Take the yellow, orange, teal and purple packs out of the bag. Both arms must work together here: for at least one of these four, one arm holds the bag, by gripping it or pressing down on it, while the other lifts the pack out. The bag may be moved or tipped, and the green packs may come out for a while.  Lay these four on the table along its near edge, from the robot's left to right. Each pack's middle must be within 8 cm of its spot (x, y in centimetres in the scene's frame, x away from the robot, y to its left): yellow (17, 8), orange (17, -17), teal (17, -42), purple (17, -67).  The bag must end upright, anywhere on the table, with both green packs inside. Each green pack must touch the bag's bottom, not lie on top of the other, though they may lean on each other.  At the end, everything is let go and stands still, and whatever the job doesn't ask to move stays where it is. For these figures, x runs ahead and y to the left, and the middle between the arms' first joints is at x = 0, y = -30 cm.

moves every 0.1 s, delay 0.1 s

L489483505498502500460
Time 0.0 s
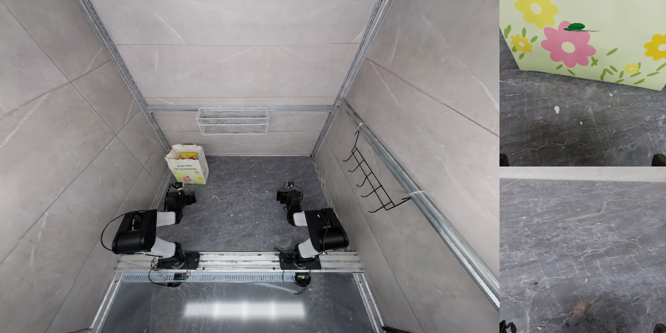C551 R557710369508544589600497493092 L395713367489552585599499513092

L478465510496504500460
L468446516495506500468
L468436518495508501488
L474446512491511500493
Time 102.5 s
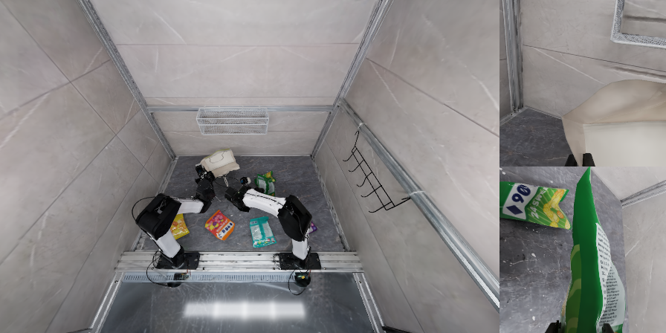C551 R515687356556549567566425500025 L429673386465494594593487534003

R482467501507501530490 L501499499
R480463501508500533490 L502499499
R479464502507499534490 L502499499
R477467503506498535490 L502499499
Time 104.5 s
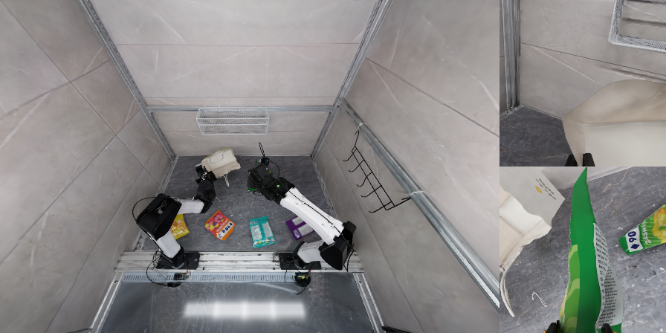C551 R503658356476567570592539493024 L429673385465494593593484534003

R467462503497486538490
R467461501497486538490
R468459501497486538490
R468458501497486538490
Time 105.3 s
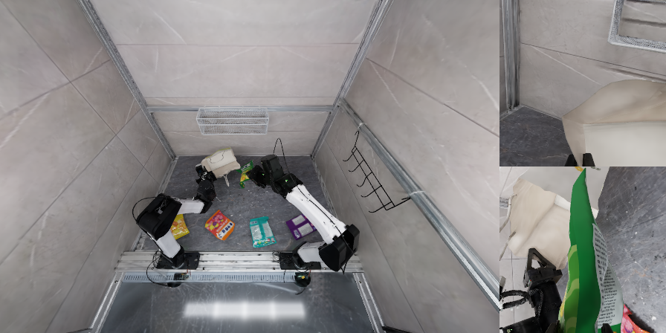C551 R496653358440558555560578483024 L429673385465494593593483534003

R470462501492486534490
R470465503491486533490
R471468502490486531490
R472468501490486531490
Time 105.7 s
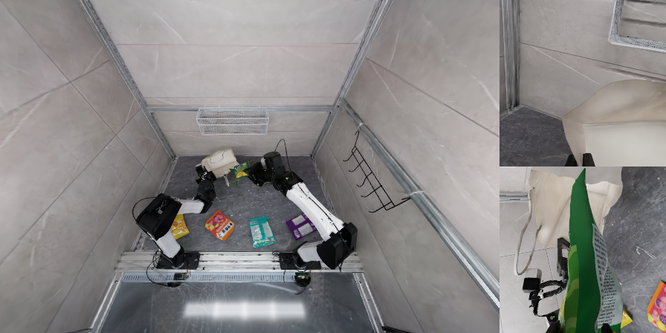C551 R492650359426549547540587472024 L429673385465494593593483534003

R473468500489487530490
R475468501489487529490
R475469501488488528490
R477470501488488527490
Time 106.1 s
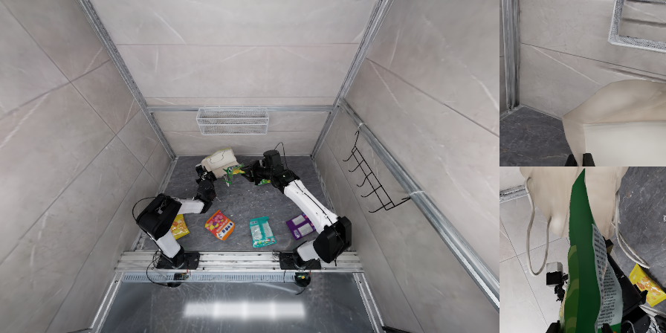C551 R487650360416540537521587455024 L429673385465494593593483534003

R478473502490488525490
R480476504493488522490
R482478504496488520490
R485479503501489516490
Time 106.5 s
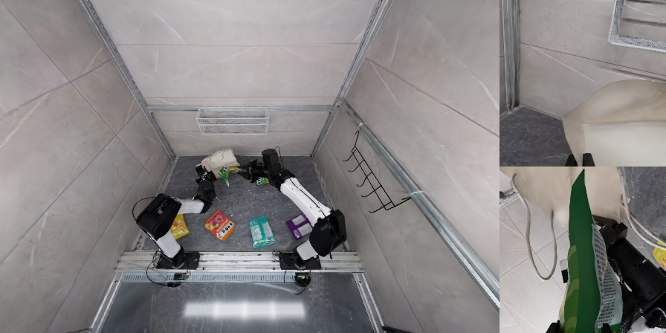C551 R482650362410532531508579439024 L429673385465494593593483534003

R488478502506490513490
R491478502509490511490
R491480503510490510490
R491482503510490509490
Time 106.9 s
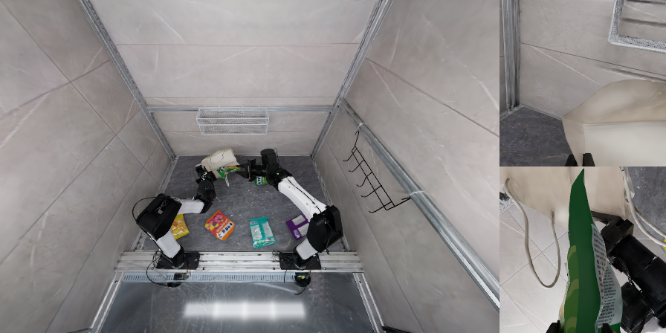C551 R480651364409529529503576435024 L429673385465494593593483534003

R492482502510490508490
R494479500510490508490
R495476498511490508490
R495474498511490509490
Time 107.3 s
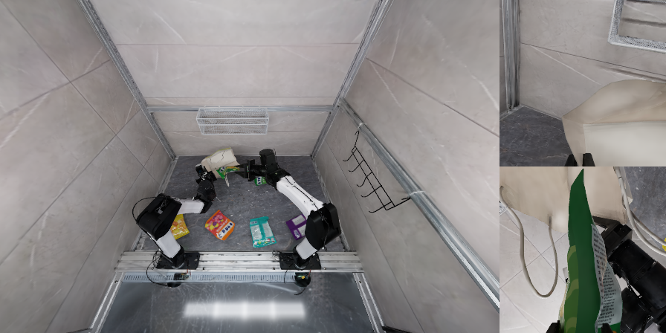C551 R479653366409529528503575434024 L429673385465494593593483534003

R495474498511490509490
R495474497511490508490
R495475497511491508490
R494476495510492507490
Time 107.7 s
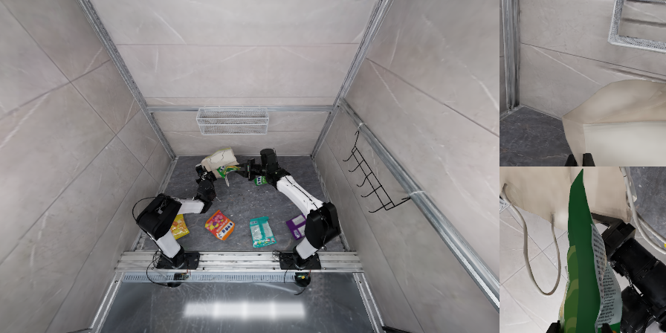C551 R479652366407527527503576435023 L429673385465494593593483534003

R495478495509493506490
R496483496507495504490
R498490498504497502490
R499497499
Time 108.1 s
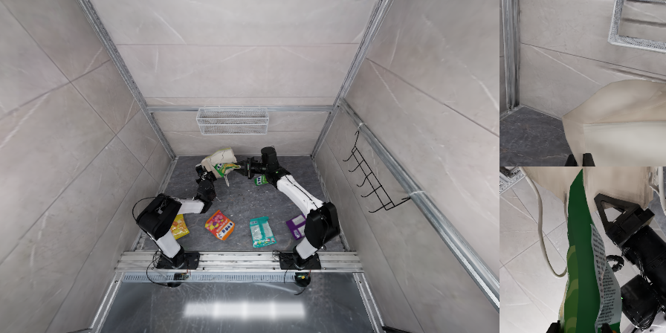C551 R477646365405520523503581442023 L429673385465494593593483534003

hold
R501504501
R501503501
R501503501
R500503501
R501503501
R501503501
R501503501
R501502501
R500502501
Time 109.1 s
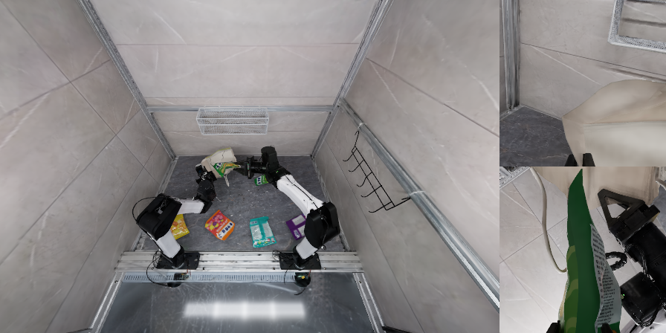C551 R477646365404519522503582443023 L429673385465494593593483534003

hold
hold
hold
hold
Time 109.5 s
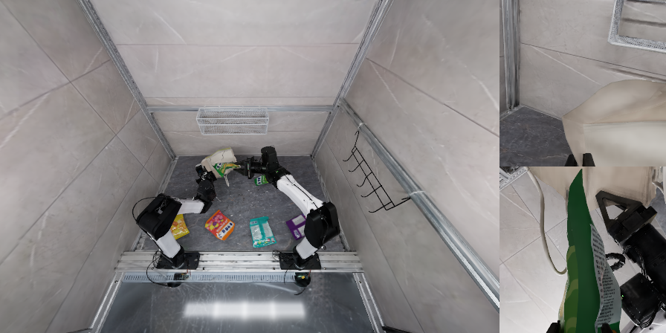C551 R477646365404520522503581442023 L429673385465494593593483534003

hold
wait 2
R497506507
R494513515500501499490
R491520521498501498490
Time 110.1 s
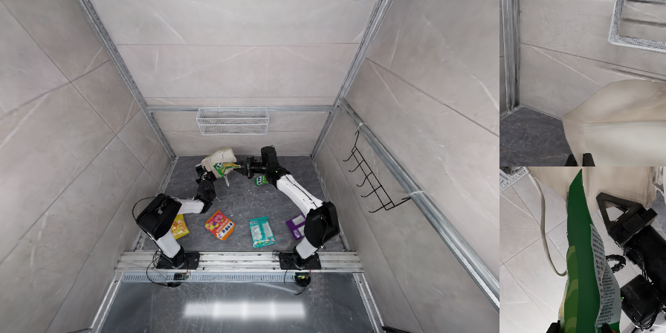C551 R477647366405520523503581441023 L429673385465494593593483534003

R489522525497502498490
R488521525496502498490
R488521524494502497490
R487523524492502497490
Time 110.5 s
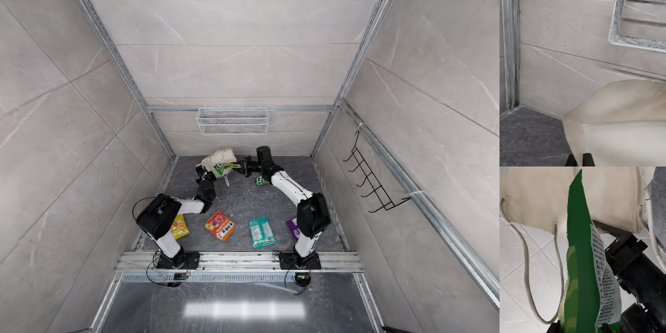C551 R474656374406525523505577437023 L429673385465494593593483534003

R487526522490502497490
R487529521487502496490
R487531521486502496490
R490525516488502497490
